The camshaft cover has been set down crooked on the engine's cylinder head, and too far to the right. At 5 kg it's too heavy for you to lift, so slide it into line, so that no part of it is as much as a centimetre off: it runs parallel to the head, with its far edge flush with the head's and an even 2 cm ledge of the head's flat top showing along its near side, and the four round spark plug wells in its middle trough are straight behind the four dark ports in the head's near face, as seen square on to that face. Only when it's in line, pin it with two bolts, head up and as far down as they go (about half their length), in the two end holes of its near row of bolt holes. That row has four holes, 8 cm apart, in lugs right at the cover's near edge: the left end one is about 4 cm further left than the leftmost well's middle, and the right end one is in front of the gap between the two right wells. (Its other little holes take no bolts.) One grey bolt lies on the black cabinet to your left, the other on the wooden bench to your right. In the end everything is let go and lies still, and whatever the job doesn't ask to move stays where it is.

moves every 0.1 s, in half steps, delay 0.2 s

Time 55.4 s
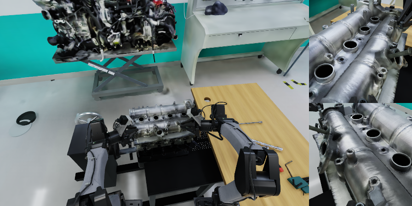C547 R531665362409533524528507596012 L475660355578530555558497419012

L491492488469498531490
L491496486470500535490
L493498486470502535490
L497498484479502525490
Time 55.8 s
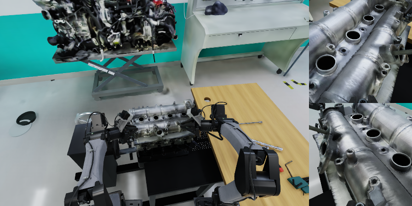C547 R531665362409533524528507596012 L474660356573546550561489421012

L497498482487502517490
L497496482494502510490
L499494484496502506490
L499492484
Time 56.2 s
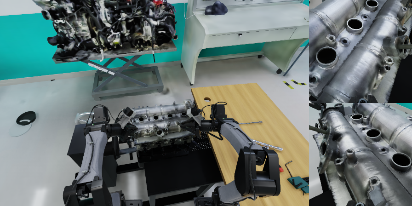C547 R531665362409533524528507596012 L474661356568558545562489422012

L499492484
L499494486
L501494488
L504492490
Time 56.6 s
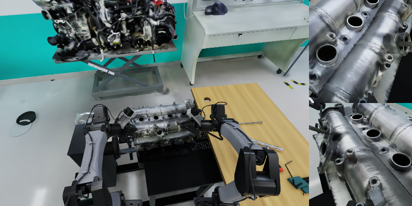C547 R531665362409533524528508596012 L473661356566560545562490422012

L508482500506504494490
L508478508510504494490
L508476510512504493490
L508476510512502493490
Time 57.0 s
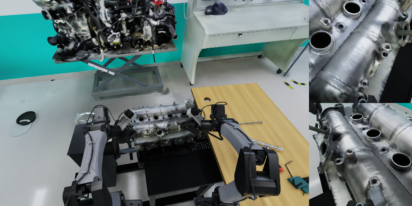C547 R531665362409533524528508596012 L472663353564565541563487423012

L506478510510502496490
L504480510510502496490
L502482508508500498490
L500488506508500500490
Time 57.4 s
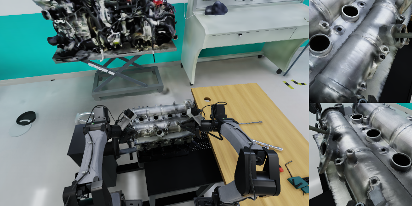C547 R531665362409533524528508596012 L473662353566563541562486423012

L500492504
L498496502
hold
hold
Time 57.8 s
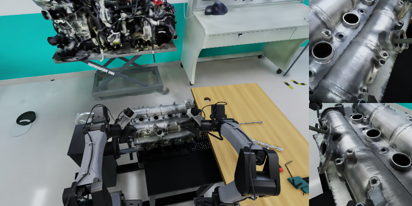C547 R531665362409533524528508596012 L474660354566561543561489422012

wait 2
L506502500
L510502504498500498490
L508508502496498500490
L506516500494498500490
L502520498494498502490
